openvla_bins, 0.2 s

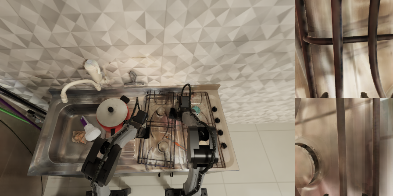R 161 109 998, -22 11 97, 95 26 18, 33. L -10 223 939, 30 37 88, 95 -3 -31, 32. Camera 1094, -3 -48 -88

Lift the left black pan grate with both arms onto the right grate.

128 128 128 127 128 127 0 128 127 128 129 128 128 0
